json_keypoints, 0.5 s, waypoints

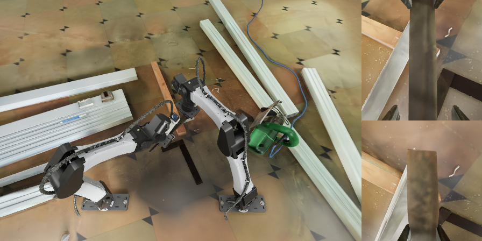R 379 -54 136, 14 5 -99, -65 -75 -13, 28. L 284 28 124, 54 -34 -77, -66 -74 -13, 55. Camera -156 -33 932, 53 1 -85, 1 -100 0
{"right": {"points": [361.4, -60.8, 254.2, 394.2, -36.5, 138.9, 362.9, -72.4, 132.4]}, "left": {"points": [219.5, 69.2, 216.6, 259.2, 0.4, 119.2, 308.6, 55.7, 129.0]}}

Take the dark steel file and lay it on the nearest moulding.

{"right": {"points": [361.1, -61.9, 254.1, 385.1, -47.0, 137.1, 372.0, -61.9, 134.2]}, "left": {"points": [222.7, 67.5, 214.0, 263.0, -2.0, 117.1, 312.9, 54.2, 127.2]}}
